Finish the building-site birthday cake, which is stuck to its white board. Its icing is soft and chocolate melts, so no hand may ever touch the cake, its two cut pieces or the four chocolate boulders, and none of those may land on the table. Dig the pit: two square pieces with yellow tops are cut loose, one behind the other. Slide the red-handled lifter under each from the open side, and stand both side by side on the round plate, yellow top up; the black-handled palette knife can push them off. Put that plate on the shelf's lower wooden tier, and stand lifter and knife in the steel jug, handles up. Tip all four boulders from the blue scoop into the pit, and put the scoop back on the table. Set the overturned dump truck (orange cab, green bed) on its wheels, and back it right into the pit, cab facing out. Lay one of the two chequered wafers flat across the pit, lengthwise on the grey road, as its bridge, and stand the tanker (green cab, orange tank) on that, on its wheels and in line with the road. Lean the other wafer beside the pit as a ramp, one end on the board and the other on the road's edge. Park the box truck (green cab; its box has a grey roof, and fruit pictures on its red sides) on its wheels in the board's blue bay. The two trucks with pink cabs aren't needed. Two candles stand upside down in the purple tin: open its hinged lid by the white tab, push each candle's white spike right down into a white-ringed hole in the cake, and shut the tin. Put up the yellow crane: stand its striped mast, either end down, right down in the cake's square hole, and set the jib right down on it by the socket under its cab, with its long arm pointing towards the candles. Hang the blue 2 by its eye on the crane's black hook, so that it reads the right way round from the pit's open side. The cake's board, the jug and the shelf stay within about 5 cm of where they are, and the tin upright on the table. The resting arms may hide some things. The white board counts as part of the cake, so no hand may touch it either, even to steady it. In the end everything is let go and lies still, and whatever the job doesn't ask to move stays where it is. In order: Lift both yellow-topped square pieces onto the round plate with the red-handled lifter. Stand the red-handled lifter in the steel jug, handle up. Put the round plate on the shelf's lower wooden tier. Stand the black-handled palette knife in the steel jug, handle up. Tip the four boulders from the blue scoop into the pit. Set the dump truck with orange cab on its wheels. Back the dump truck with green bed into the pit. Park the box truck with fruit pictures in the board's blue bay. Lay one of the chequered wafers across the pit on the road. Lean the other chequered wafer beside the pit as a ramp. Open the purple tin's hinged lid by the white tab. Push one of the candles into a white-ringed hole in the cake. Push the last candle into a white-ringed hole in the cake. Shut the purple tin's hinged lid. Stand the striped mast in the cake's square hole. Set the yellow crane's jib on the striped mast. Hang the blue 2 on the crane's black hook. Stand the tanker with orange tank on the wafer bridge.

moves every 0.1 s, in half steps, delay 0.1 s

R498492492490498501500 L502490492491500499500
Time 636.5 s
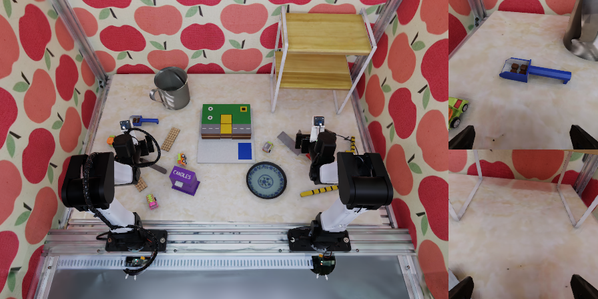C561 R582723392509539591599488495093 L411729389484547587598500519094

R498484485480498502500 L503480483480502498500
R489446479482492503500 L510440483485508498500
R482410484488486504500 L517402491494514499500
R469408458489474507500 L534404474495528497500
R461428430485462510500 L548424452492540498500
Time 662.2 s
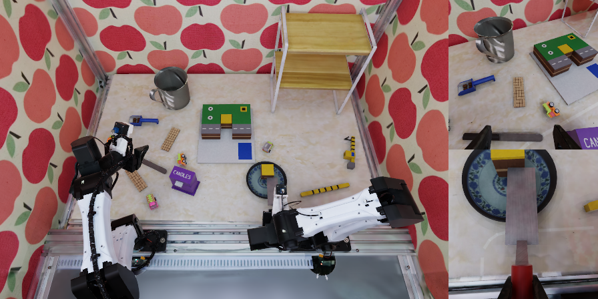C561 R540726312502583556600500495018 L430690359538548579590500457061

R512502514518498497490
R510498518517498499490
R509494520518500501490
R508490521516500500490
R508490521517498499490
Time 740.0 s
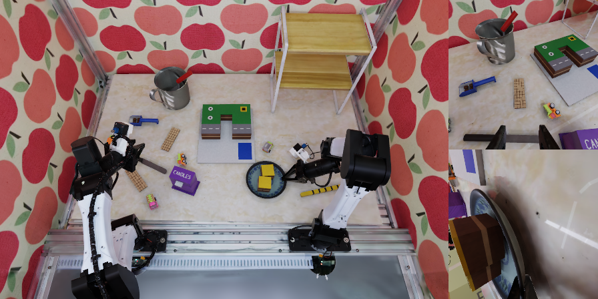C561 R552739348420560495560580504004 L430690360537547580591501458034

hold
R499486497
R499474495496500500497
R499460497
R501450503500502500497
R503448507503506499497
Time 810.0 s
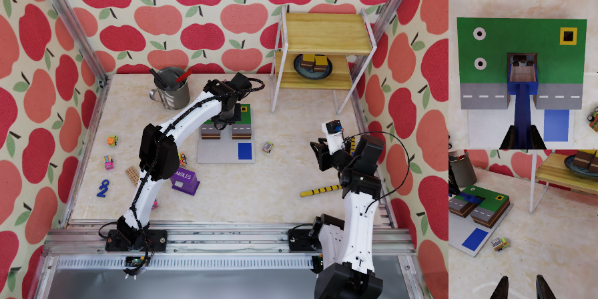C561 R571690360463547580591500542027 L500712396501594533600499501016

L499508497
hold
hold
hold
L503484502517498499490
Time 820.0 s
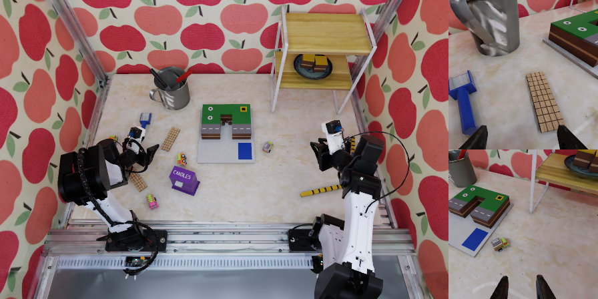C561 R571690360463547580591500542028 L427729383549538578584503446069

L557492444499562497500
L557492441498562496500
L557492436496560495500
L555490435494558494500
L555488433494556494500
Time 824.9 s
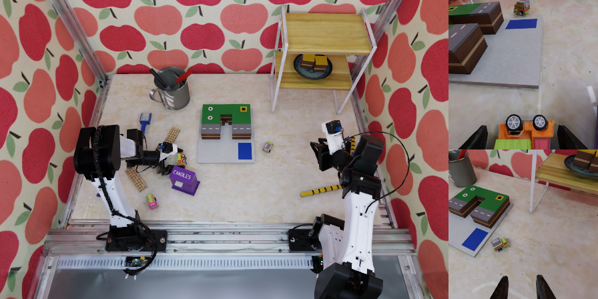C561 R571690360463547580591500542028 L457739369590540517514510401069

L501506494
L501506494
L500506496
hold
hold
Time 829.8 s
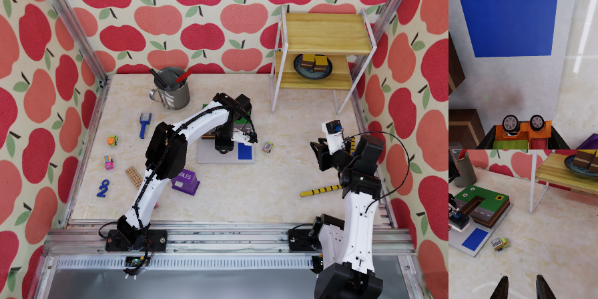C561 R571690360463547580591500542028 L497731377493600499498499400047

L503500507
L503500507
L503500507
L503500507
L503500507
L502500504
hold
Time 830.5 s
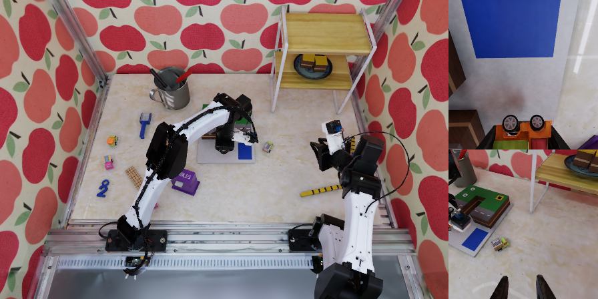C561 R571690360463547580591500542028 L497731377493600500499500400047

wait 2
L501510503
L503518502
L502524501
L498528499
L496530495
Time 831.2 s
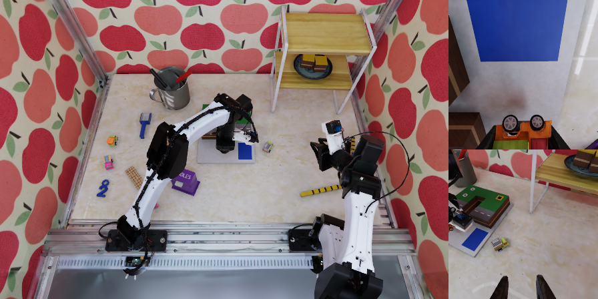C561 R571690360463547580591500542028 L498732378494600501499501400047

L494530491
L492530490495500504490
L492526490495500504490
L492520490
L492516490
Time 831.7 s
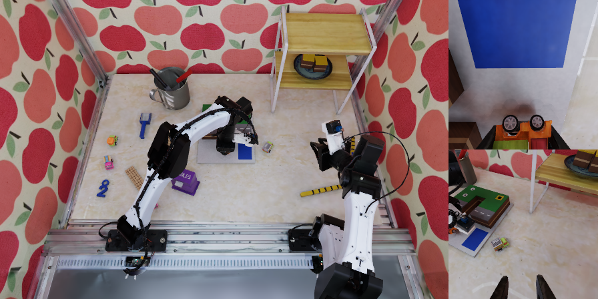C561 R571690360463547580591500542028 L498735378493600501499501400047

L492514490
L492512490
L492512490
L494510491
L496504495
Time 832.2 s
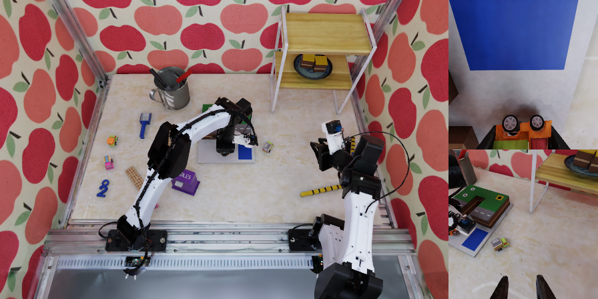C561 R571690360463547580591500542028 L498737378493600500499500400047

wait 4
L500496500
L500494500
L500494500
L500494500
L500494500
L500494500
L500494500
L500494500
L500494500
L502494504
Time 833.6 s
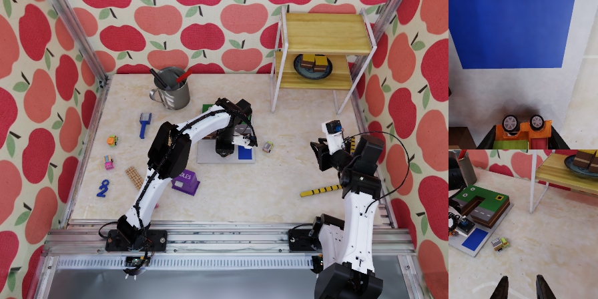C561 R571690360463547580591500542028 L497737377492600499499499400047

L504494505
L504494505
L502498504
hold
hold
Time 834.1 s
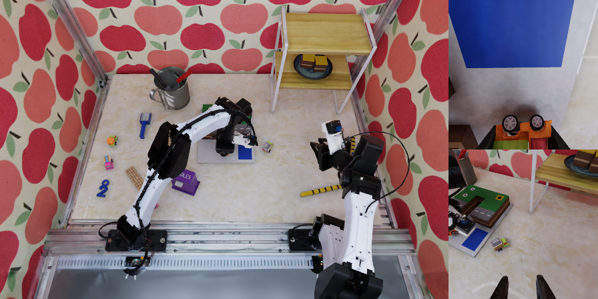C561 R571690360463547580591500542028 L497737378492600499499499400046

L500500500500500500518
L500500500500500500518
L500500500500500500513
hold
hold
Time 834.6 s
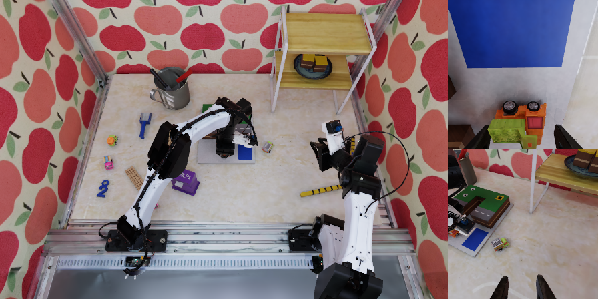C561 R571690360463547580591500542028 L497737378492600499499499400063

hold
L498480499
L495458497501500503500
L502442504510498499500
L508432510520498498500
L511434502534496495500
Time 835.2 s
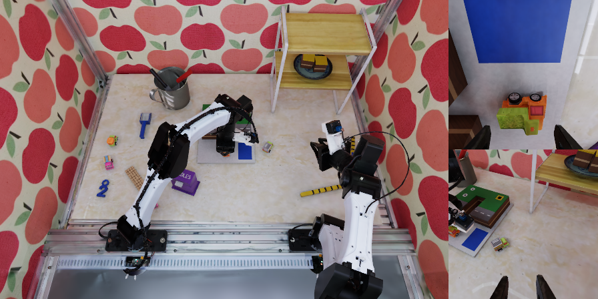C561 R571690360463547580591500542028 L498733378492600501499501400063

L515426495547496491500
L512424484558496486500
L517430484564496483500
L520444491567496482460
L522452499570494481460
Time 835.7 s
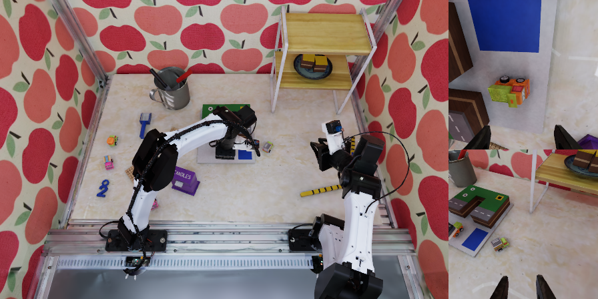C561 R571690360463547580591500542028 L498726372492598520498520402063

L524476510570494481460
L523492516571494480477
L520508521565494478490
L518510525557494479500
L518502527550494479500
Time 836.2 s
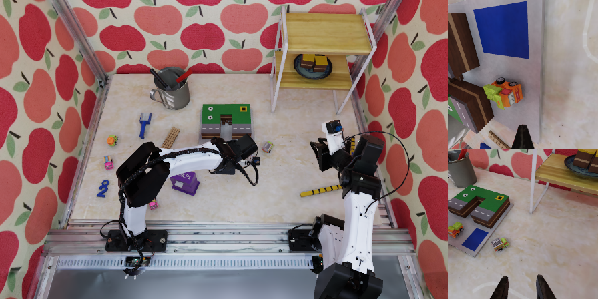C561 R571690360463547580591500542028 L498730365495585552495552415000

L519484530543494479500
L516480524535494481500
L511482516525496485500
L505488510521496489500
L501492505517498491500
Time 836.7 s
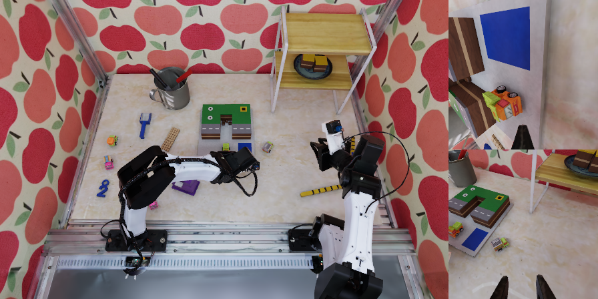C561 R571690360463547580591500542028 L500734367499576565497565424000

L500494504514498492500
L498498503513498494500
L498498503513498494500
L498496503512498496500
L500494504512498496500
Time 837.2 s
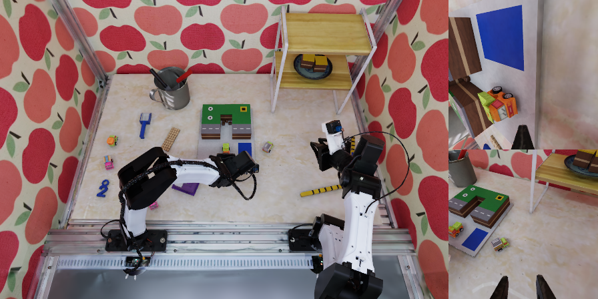C561 R571690360463547580591500542028 L499736366499574567497567426000

L500492507510498495500
L499492506509498496500
L497494505509498496500
L497494505509498496500
L499492506507498497500
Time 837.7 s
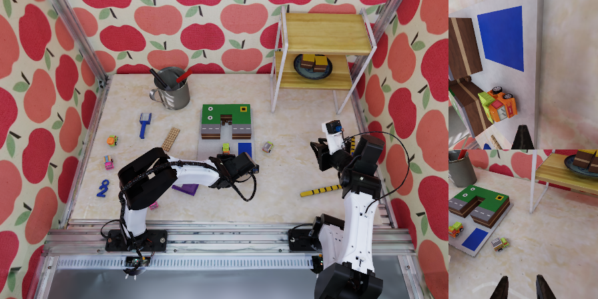C561 R571690360463547580591500542028 L499736366500573569497569427000

L501488505505498496500
L504488505
L502490504
L502492501
L502492501
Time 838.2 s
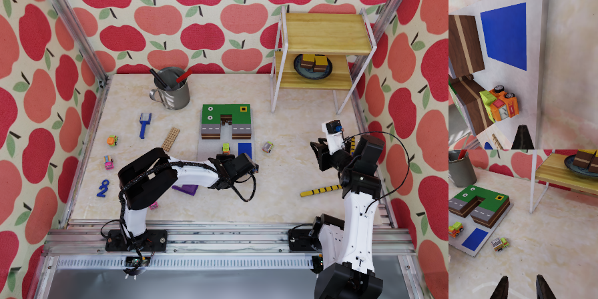C561 R571690360463547580591500542028 L499736366500571570498570429000

L502494501
L500494500
L500496500
hold
hold
hold
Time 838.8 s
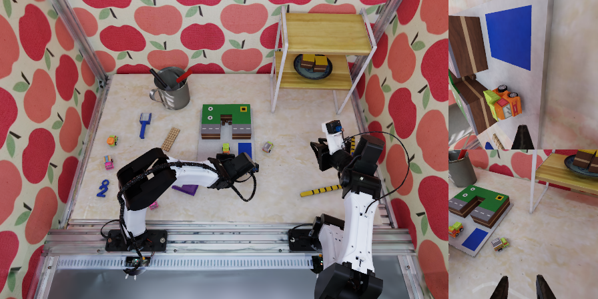C561 R571690360463547580591500542028 L499735366500571571499571429000

hold
L503506511501500498500
L506512520
L506518529
L504524535
L502528539
L504528535496504502500
L510522534496506502500
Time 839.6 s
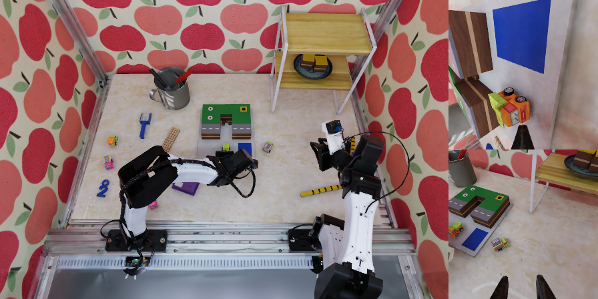C561 R571690360463547580591500542028 L498735371500569572501572431000

L513518533495506501500
L515518533496506500500
L512520531495504501500
L510522530495504501500
L511522532495504501500
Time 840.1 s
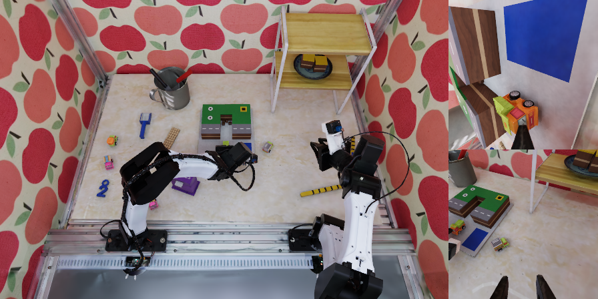C561 R571690360463547580591500542028 L499735376500569572501572431000

L509524531495506501500
L509522531495506501500
L509522531495506501500
L513522533496504500500
L513522533496504500500
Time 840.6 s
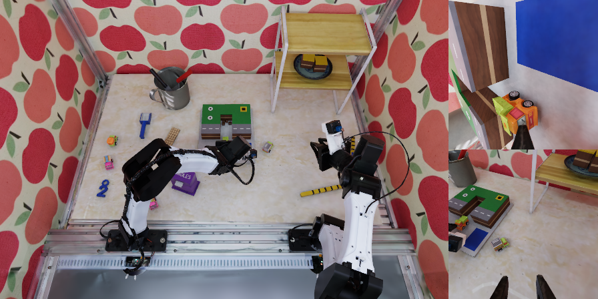C561 R571690360463547580591500542028 L498735381500570572500572430000

L511522532496504500500
L511522532495506501500
L510522534496506500500
L510522534496506500500
L510524534495504501500
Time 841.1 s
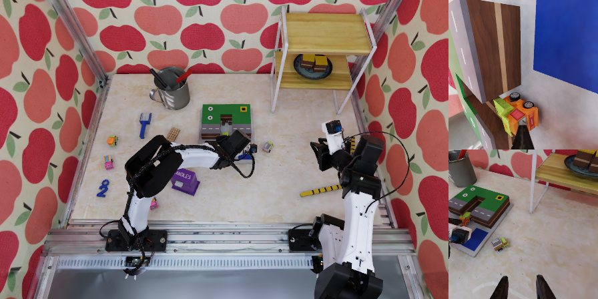C561 R571690360463547580591500542028 L499735386500570572500572430000

L513522533496504500500
L512522531496506500500
L506524520495506501500
L506526520495506501500
L509524524495504501500
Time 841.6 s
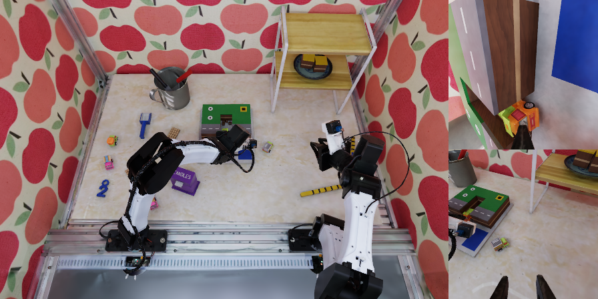C561 R571690360463547580591500542028 L499735391500569572500572431000

L509524524
L506524525
L502526520495504501500
L501528514495504501500
L504528509495504501500
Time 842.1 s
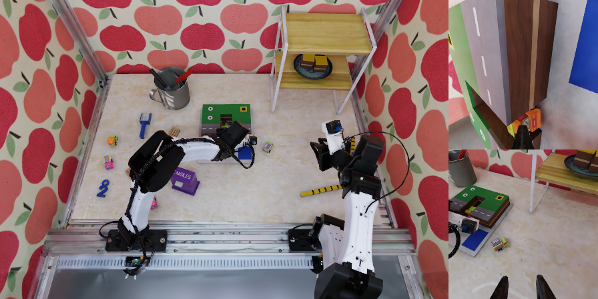C561 R571690360463547580591500542028 L499734394500569572501572431000

L508528507495504501500
L508528507495504501500
L508528507495504501500
L508526507495504501500
L506522506
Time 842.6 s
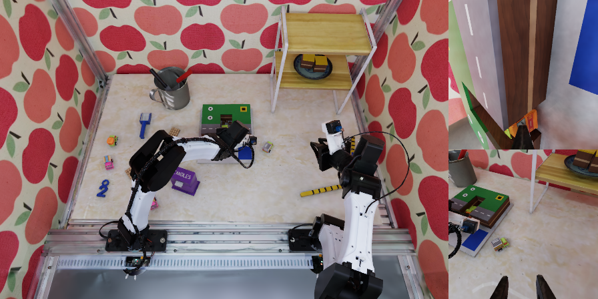C561 R571690360463547580591500542028 L499736395499570572500572430000

L504512505
L502502504
L503496502
hold
hold
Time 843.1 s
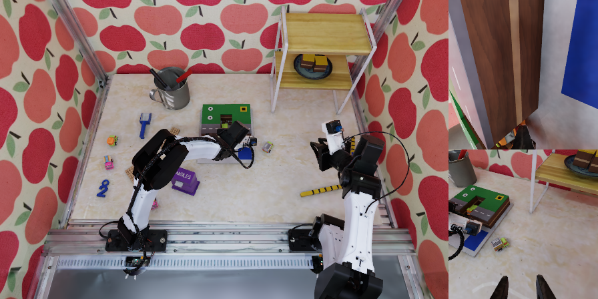C561 R571690360463547580591500542028 L499738395500571570499570429000

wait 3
L497496482499498502500
L493492461496498502500
L492472444492494502500
L490452428488492500500
L499412432485486493500
L505386442484480488500
L520378459483474478500
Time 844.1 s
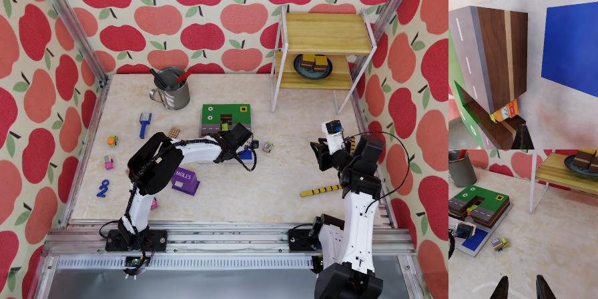C561 R571690360463547580591500542028 L501732388499575566502566425000

L531382465482472473500
L535420461476470469540
L539452456473468467540
L541490452470466468540
L543518451468466469520
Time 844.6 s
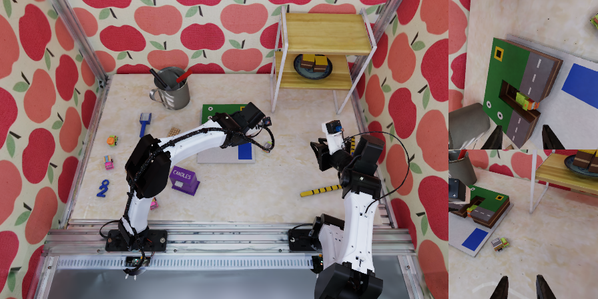C561 R571690360463547580591500542028 L511709387507578563530558424044

L545532452465466469512
L547528456466466468500
L554516460468466464500
L559508463470466461500
L560514462470466461500
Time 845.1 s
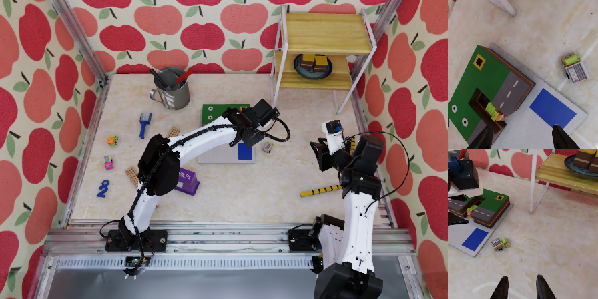C561 R571690360463547580591500542028 L523710383516584552556536426060

L558520462471468464500
L539524467477478477500
L534530471479480480500
L530530474483484482500
L534528478485484482500
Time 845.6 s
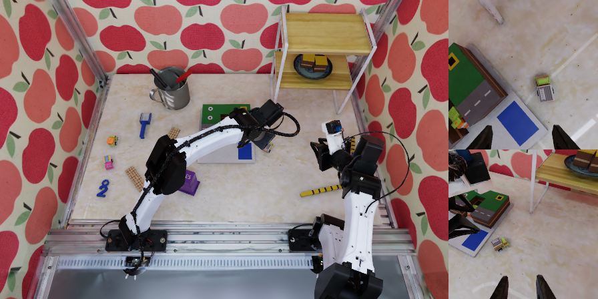C561 R571690360463547580591500542028 L531712380525586545573514433060

L535524481489488484500
L526520483490492489500
L519522484492494493500
L516520482491494495500
L516520482493496496500
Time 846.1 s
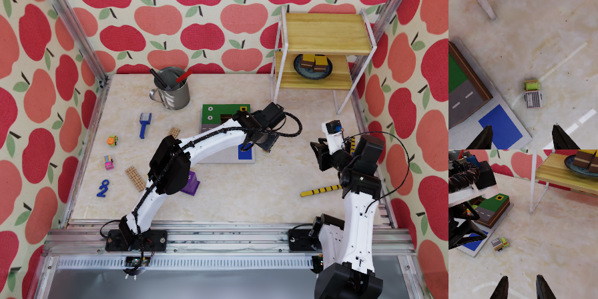C561 R571690360463547580591500542028 L535715379528586543579505438060

L515526479493496496500
L515530479492496498500
L510528480494498499500
L505530480492500502500
L501528482493500503500
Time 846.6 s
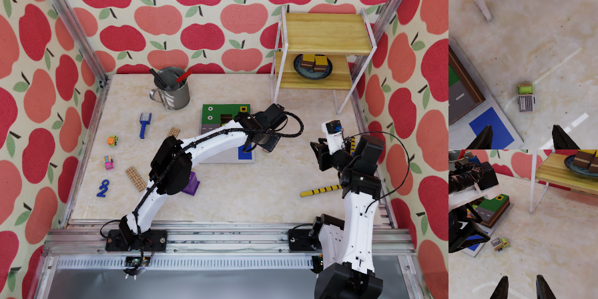C561 R571690360463547580591500542028 L538716379531585543581500441060

L500526481494502506500
L499526483494502506500
L499524483494502506500
L498522485495502504500
L497518486
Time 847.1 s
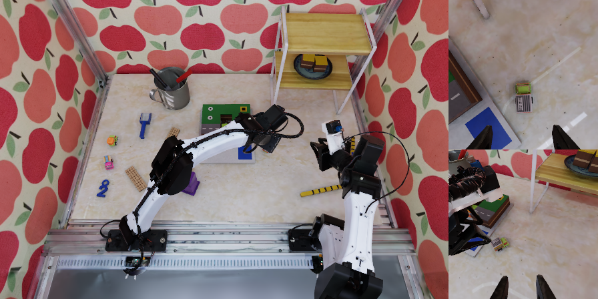C561 R571690360463547580591500542028 L538717378531585542581500441060

L496512491
hold
hold
L499496502
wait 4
L499496502
L499496502
L499496502
L501494503
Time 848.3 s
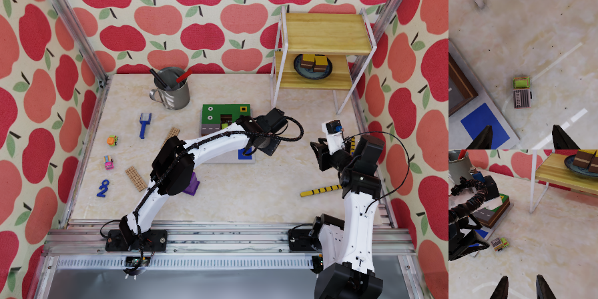C561 R571690360463547580591500542028 L537720376529587540580500440060

L501494503
L501494503
L501494503
L502494501
L502494501
L507512511502490497500
L512532523505480496500
L517552526504478498500
L515570525502480501500
L514568520501484503500
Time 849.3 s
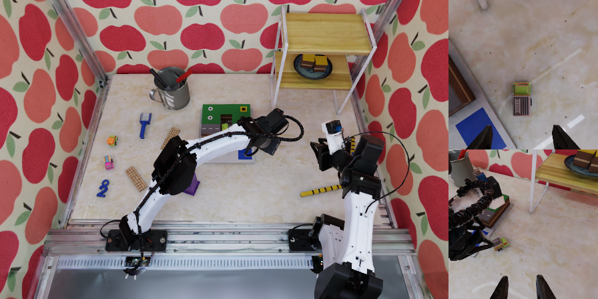C561 R571690360463547580591500542028 L539723378529586542584498445060

L510552518502488501500
L510532518504492500500
L507522519505494499500
L506524518504494500500
L502528515503494502500
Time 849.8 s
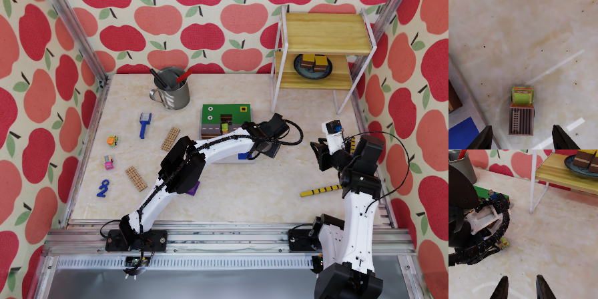C561 R571690360463547580591500542028 L540731380527587542586498449060

L499534513501494505500
L496536514503494507500
L498532515503496507500
L499524513504496505500
L500518512502496504500
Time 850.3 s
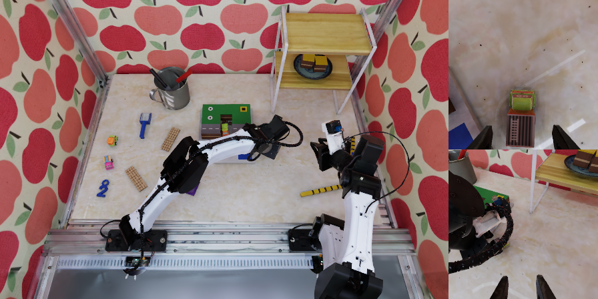C561 R571690360463547580591500542028 L541735380526587542586498450060

L500512512
L498512511
L499512509
L497514510
L498512508
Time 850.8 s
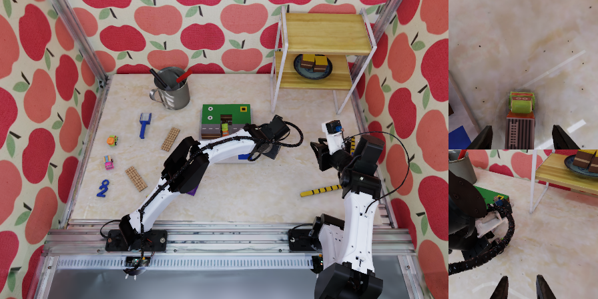C561 R571690360463547580591500542028 L541735381526587542587498450060

L495508504
L496502502
hold
hold
hold
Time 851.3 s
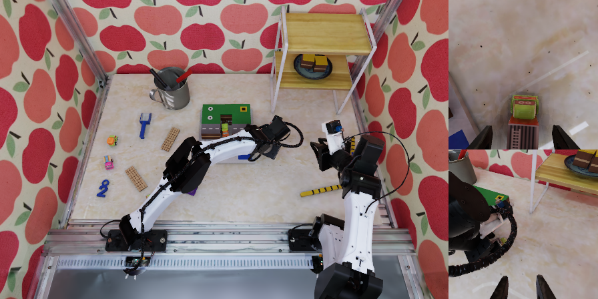C561 R571690360463547580591500542028 L541737382524587543587500451060

hold
L498500499500500500460
L498500499500500500460
L498500499500500500475
L498500499500500500490
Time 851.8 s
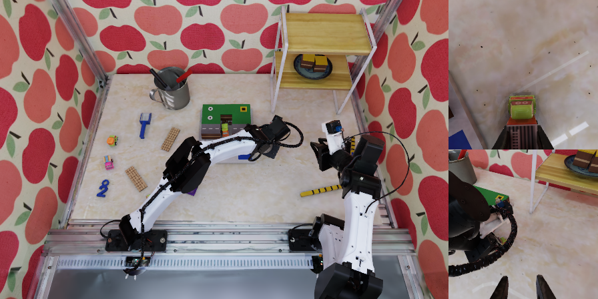C561 R571690360463547580591500542028 L541737382524587544587500451026

L498500499500500500491
L498500499500500500491
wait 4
L492484493499498502490
L487468487497496505490
L475452483498488503490
L463436480500480504490
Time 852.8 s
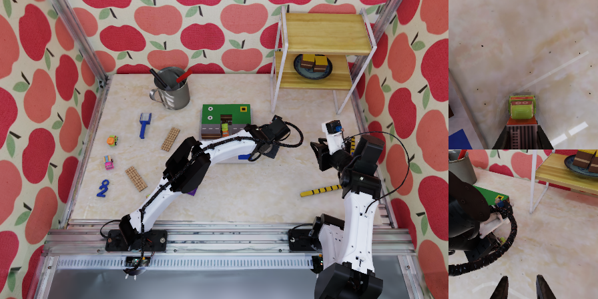C561 R571690360463547580591500542028 L540737382523587543588500452025

L451426480502468501490
L444420476505460496490
L441432474506456494490
L440446475506456494490
L458462484505466496490
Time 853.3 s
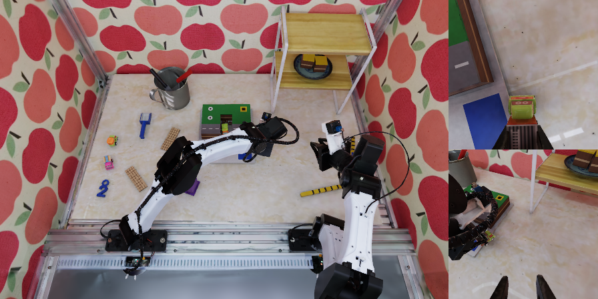C561 R571690360463547580591500542028 L530729379513587547596501471025

L461478491504470498490
L465488495501474498490
L464492494501478498490
L468486499501480498490
L474478501504484498490
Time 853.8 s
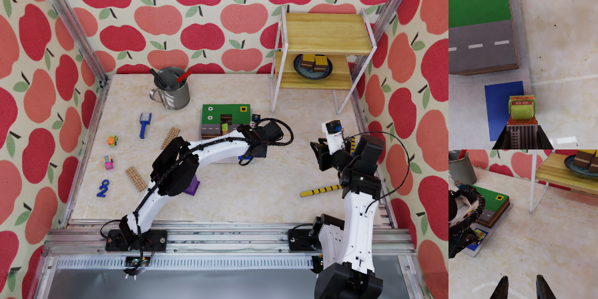C561 R571690360463547580591500542028 L524730377505588548599501488025

L478474505505486496490
L475478506504488498490
L476480509504488498490
L478480510504488498490
L480478509504490498490
